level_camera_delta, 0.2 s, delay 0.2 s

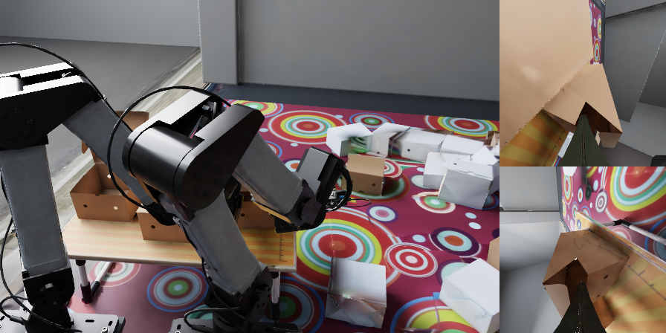R 58 492 713, -20 47 86, 8 88 -46, 0. L -31 497 723, 28 45 85, 20 -89 40, 0. Camera 579, 0 50 86, 100 0 0

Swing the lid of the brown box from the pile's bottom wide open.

R505495506501501499500 L507511500498505502500
